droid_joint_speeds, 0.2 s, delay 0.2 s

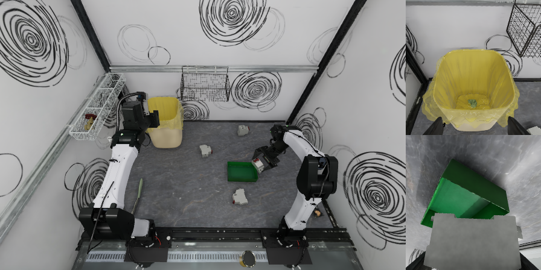R joints -1 107 88 -78 -26 58, 319 -233 121, -12 44 -89, -87 -48 -12, 73. L joints 0 80 86 -28 -1 0, 435 301 375, 93 -1 -37, -1 -100 0, 59. Camera -130 64 888, 65 0 -76, 0 -100 0

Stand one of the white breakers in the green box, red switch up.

[-0.13, -0.09, -0.27, 0.26, -0.30, 0.58, 0.67, 0.00, 0.00, 0.00, 0.00, 0.00, 0.00, 0.38]
